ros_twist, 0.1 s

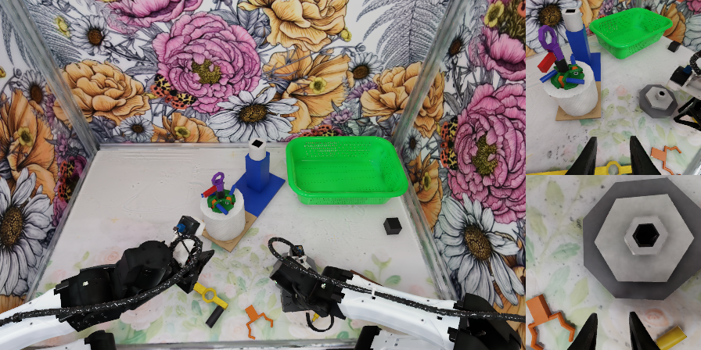R 151 -137 53, 35 16 -92, 12 -99 -12, 30. L 188 72 232, 68 -55 -49, -62 -78 2, 30. Camera -145 -50 876, 65 -1 -76, -2 -100 0

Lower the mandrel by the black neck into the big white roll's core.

right_twist: {linear: {x: -0.004, y: -0.021, z: -0.019}, angular: {x: -0.06, y: 0.06, z: -0.01}}
right_gripper: {position: 0.030}
left_twist: {linear: {x: 0.000, y: 0.000, z: 0.000}, angular: {x: 0.00, y: 0.00, z: 0.00}}
left_gripper: {position: 0.031}
